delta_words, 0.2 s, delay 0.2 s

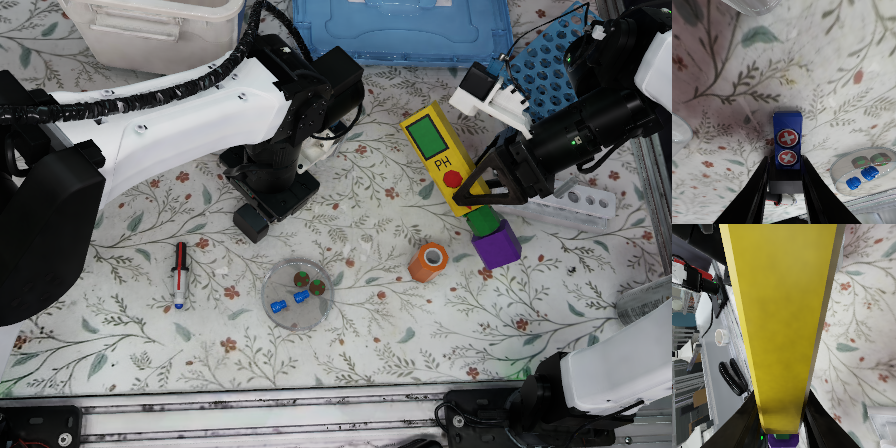R 214 568 259, -67 71 -21, 42 60 68, 35. L -15 662 268, -6 100 -6, 71 0 -70, 32. Camera 694, 11 93 35, 99 -11 0

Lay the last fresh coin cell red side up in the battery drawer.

R right 0 close 35 L right 4 up 31 away 1 tipaway 3 tipright 2 open 36
